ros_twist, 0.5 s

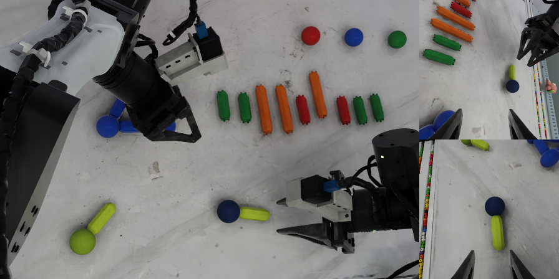R 142 -125 48, 11 72 -68, 98 -18 -3, 39. L 271 18 88, -27 -75 -60, -85 -10 51, 53. Camera 3 201 728, 34 -30 -89, -11 -95 27

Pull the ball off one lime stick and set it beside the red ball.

right_twist: {linear: {x: 0.003, y: 0.000, z: -0.010}, angular: {x: 0.00, y: 0.00, z: -0.03}}
right_gripper: {position: 0.039}
left_twist: {linear: {x: -0.003, y: -0.012, z: -0.008}, angular: {x: -0.01, y: 0.01, z: -0.02}}
left_gripper: {position: 0.053}
